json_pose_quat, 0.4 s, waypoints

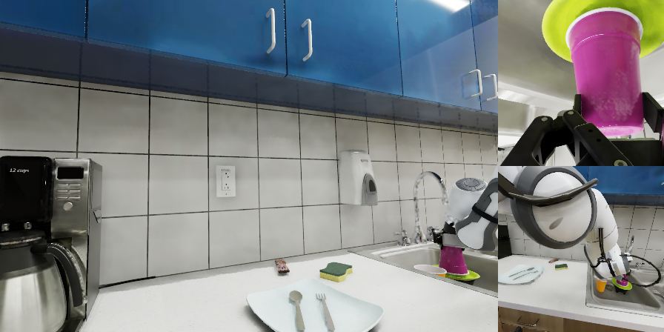R 652 -608 170, 50 -50 -71, 71 71 0, 62. Camera 14 457 417, 93 -35 8, -35 -94 -2
{"arm": {"position": [0.652, -0.608, 0.170], "rotation": [0.352, 0.355, 0.854, -0.145], "gripper": 0.062}}

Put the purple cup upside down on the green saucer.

{"arm": {"position": [0.651, -0.610, 0.171], "rotation": [0.348, 0.352, 0.856, -0.149]}}
